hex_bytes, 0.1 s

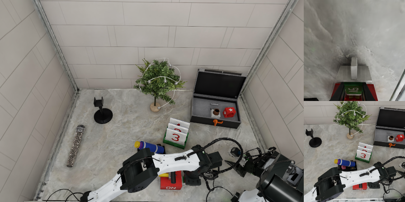R 400 870 360, -53 59 61, -63 21 -74, 42. L 184 888 266, 0 100 1, -3 1 -100, 26. Camera 922, 1 76 65, 100 -1 0

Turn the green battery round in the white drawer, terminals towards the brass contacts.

8008008008008008008FB7EC800800800800800E4C
